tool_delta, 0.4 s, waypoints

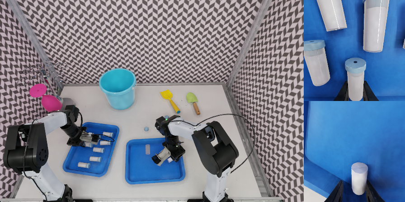R 103 862 343, 13 97 -19, -52 23 82, 36. L -370 860 420, 13 99 -3, -15 -1 -99, 22. Camera 881, -1 77 64, 100 1 0

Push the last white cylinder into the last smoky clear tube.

R501506501497501501499 L499500503500500500495
